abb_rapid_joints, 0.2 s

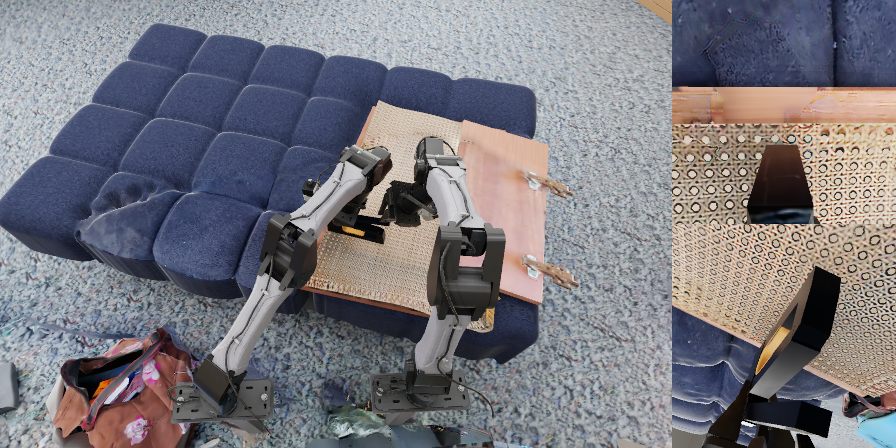R joints -5 103 84 -60 -27 82, 376 -160 146, 19 45 -87, -97 -3 -22, 15. L joints -38 151 150 -91 -16 -108, 416 -53 81, 14 24 -96, 93 -36 4, 22. Camera -156 -9 963, 53 -4 -85, -4 -100 1
T_ROB_R: MoveAbsJ [-5.0,103.3,84.0,-60.4,-27.4,82.4], vmax, fine, tool0;
T_ROB_R: g_MoveTo 15.0;
T_ROB_L: MoveAbsJ [-37.8,151.0,150.4,-91.1,-15.6,-107.6], vmax, fine, tool0;
T_ROB_L: g_MoveTo 21.8;

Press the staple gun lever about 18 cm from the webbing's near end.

T_ROB_R: MoveAbsJ [-4.7,103.9,85.6,-61.5,-27.2,81.6], vmax, fine, tool0;
T_ROB_R: g_MoveTo 15.2;
T_ROB_L: MoveAbsJ [-36.9,154.5,153.4,-91.4,-16.2,-106.2], vmax, fine, tool0;
T_ROB_L: g_MoveTo 0.0;
